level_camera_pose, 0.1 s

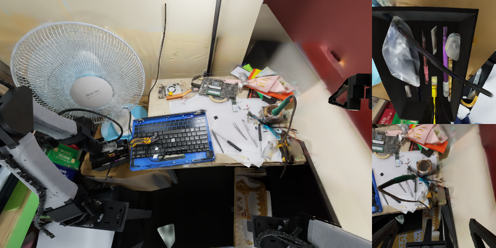R 366 283 214, 7 88 46, 99 -1 -12, 93. L -417 720 251, 0 100 2, 31 2 -95, 4. Camera 590, -3 86 50, 100 4 0
R591571303507588546599499488093 L396680313500600502531502405004

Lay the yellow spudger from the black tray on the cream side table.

R586572302500587549597511480086 L397673308502600496530495405000
